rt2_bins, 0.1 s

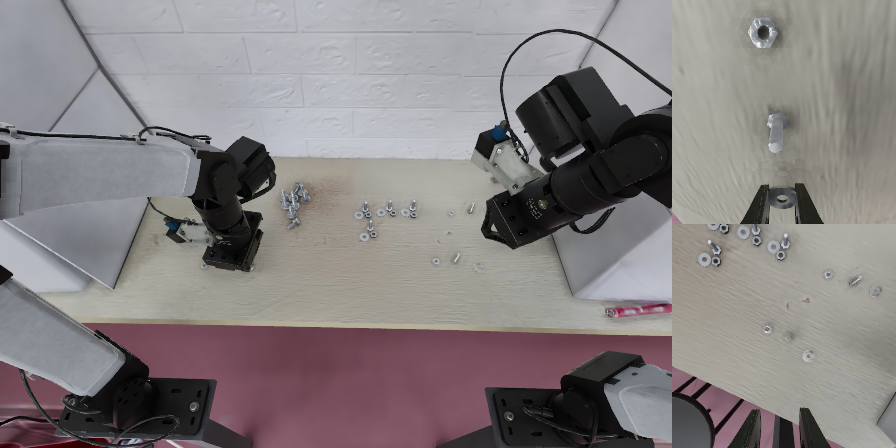R 216 -204 164, 33 16 -93, 44 -90 1, 26. L 229 186 28, 2 -2 -100, 99 -16 3, 17. Camera -85 12 569, 60 3 -80, 3 -100 -1

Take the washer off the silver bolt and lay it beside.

0 128 128 128 128 128 128 183 128 129 126 128 129 128 255
